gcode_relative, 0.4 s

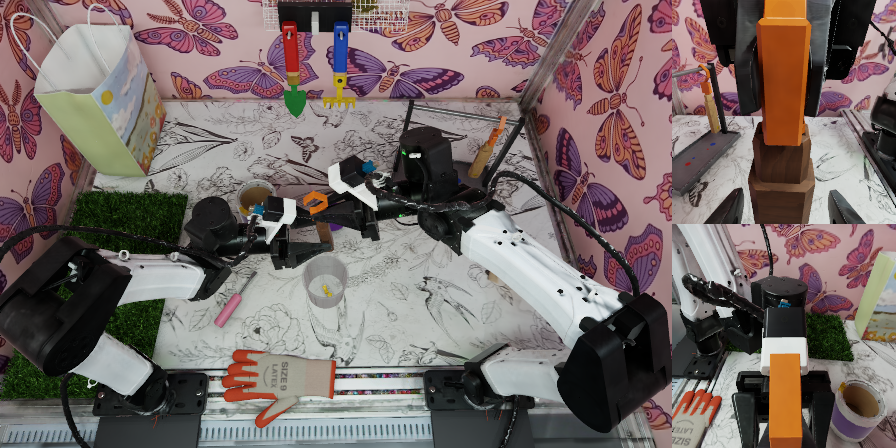R 233 -8 283, -4 97 -24, 100 5 4, 10. L 235 -14 208, 7 -100 2, -100 -7 -2, 51. Camera -93 -21 849, 47 -2 -88, -2 -100 2

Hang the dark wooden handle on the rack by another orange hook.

T1 G91 G1 X0.6 Y0.4 Z-0.6 A0.0 B0.0 C0.0 S0.0
T2 G91 G1 X0.3 Y0.2 Z0.1 A-0.1 B-0.1 C0.0 S50.7
